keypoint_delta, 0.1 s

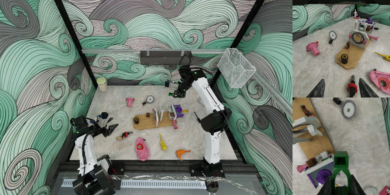R 204 631 562, -27 93 25, 28 -17 94, 29. L -202 667 365, 67 36 65, 69 -1 -72, 58. Camera 861, 0 76 65, 100 0 0

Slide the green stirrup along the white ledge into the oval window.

R488477462508494534482500479 L500500500503500497497500503
